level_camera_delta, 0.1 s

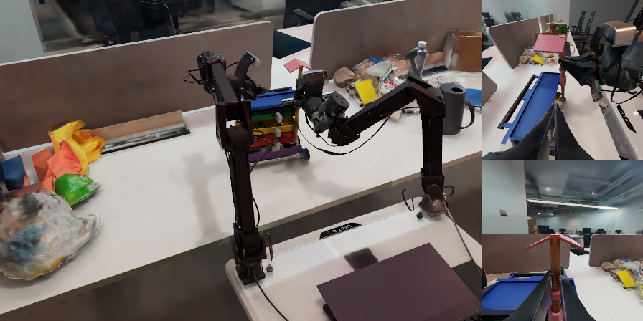R 182 613 1224, -27 -24 93, 96 -1 28, 12. L 67 620 1185, 85 34 39, 42 -1 -91, 0. Camera 930, 0 60 80, 100 0 0

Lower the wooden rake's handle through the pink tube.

R500508499501499501488 L500500500500500500500
